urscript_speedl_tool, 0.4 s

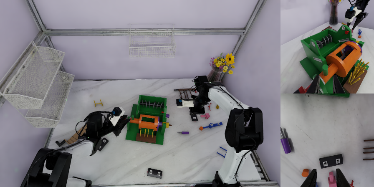R 298 782 519, -14 98 14, 10 -13 99, 30. L -68 731 437, 76 26 59, 61 3 -79, 23. Camera 878, 0 77 64, 100 0 0

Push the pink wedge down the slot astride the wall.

speedl(in_tool([-0.086, 0.033, 0.002, 0.09, -0.45, -0.14]), a=5) # right
rq_move(176) # right
speedl(in_tool([0.000, 0.000, 0.000, 0.00, 0.00, 0.00]), a=5) # left
rq_move(192) # left
